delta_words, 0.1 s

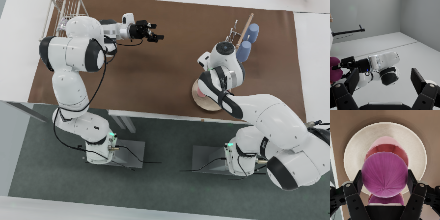R 236 1056 481, 1 100 1, 0 -1 100, 70. L -19 909 693, 87 -38 -31, -40 -91 1, 87. Camera 1193, 1 95 31, 100 -1 0

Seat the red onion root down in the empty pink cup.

R left 9 down 9 away 3 tipnear 1 close 40 L right 1 down 1 away 2 tipaway 0 open 1
